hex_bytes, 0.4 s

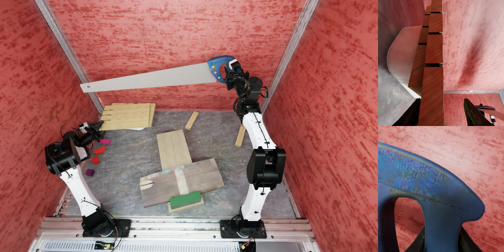R 188 419 697, -34 -27 90, 89 -39 22, 28. L -516 781 647, 53 0 85, 0 -100 0, 51. Camera 885, 0 77 64, 100 0 0

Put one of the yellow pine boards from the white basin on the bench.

800800800800800800FEF7F57F87EE808803809FFF
